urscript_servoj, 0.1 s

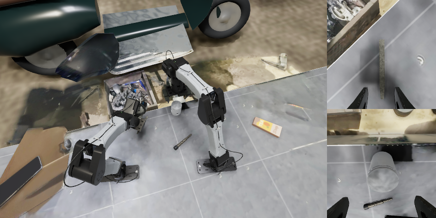R joints 26 122 114 -88 -1 15, 345 -75 131, -9 -2 -100, 19 -98 0, 92. L joints -22 75 41 -35 3 9, 250 138 63, 31 -19 -93, -53 -85 -1, 38. Camera -165 27 973, 48 -3 -88, -8 -100 -1
servoj([0.4552, 2.1274, 1.9901, -1.5289, -0.0235, 0.2690]) # right
rq_move(0) # right
servoj([-0.3909, 1.3047, 0.7125, -0.6126, 0.0544, 0.1571]) # left
rq_move(151) # left

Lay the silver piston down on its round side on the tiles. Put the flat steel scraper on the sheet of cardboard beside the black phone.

servoj([0.4398, 2.2557, 2.0392, -1.5840, -0.0557, 0.2483]) # right
servoj([-0.4027, 1.4339, 0.6871, -0.4864, 0.0453, 0.1405]) # left
rq_move(149) # left
